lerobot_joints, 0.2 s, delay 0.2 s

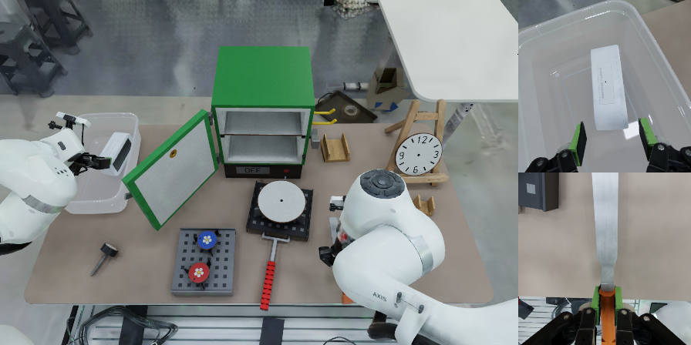R joints 23 -31 17 -158 13 123 29, 257 -192 75, -7 -1 -100, 3 -100 0, 19. L joints -34 -12 40 -149 -38 175 56, 558 477 102, 61 -12 -79, -22 -98 -2, 65. Camera 1 -1 867, 56 1 -83, 1 -100 -1
{"right_j1.pos": 22.8, "right_j2.pos": -31.3, "right_j3.pos": 17.0, "right_j4.pos": -157.7, "right_j5.pos": 12.8, "right_j6.pos": 123.0, "right_j7.pos": 28.8, "right_grip.pos": 21, "left_j1.pos": -34.0, "left_j2.pos": -12.4, "left_j3.pos": 39.9, "left_j4.pos": -148.6, "left_j5.pos": -38.1, "left_j6.pos": 175.5, "left_j7.pos": 56.4, "left_grip.pos": 75}

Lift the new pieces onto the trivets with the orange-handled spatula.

{"right_j1.pos": 18.7, "right_j2.pos": -24.6, "right_j3.pos": 14.3, "right_j4.pos": -153.8, "right_j5.pos": 9.2, "right_j6.pos": 125.7, "right_j7.pos": 25.3, "right_grip.pos": 0, "left_j1.pos": -34.0, "left_j2.pos": -12.4, "left_j3.pos": 39.9, "left_j4.pos": -148.6, "left_j5.pos": -38.1, "left_j6.pos": 175.5, "left_j7.pos": 56.4, "left_grip.pos": 75}
